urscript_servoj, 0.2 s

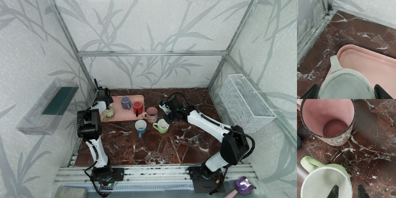R joints 35 90 70 -39 0 -4, 324 -81 142, 41 28 -87, 61 -79 3, 23. L joints 8 115 78 -5 -15 -13, 531 408 97, 68 32 -66, 43 -90 1, 69. Camera -128 51 889, 64 -1 -77, -2 -100 0
servoj([0.6086, 1.5762, 1.2160, -0.6725, 0.0065, -0.0704]) # right
rq_move(195) # right
servoj([0.1325, 2.0099, 1.3634, -0.0881, -0.2635, -0.2184]) # left
rq_move(71) # left

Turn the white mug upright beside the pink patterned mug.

servoj([0.5905, 1.3549, 0.9930, -0.3581, -0.0841, -0.3370]) # right
rq_move(87) # right
servoj([0.1440, 1.9397, 1.5910, -0.3110, -0.2339, -0.1984]) # left
rq_move(180) # left
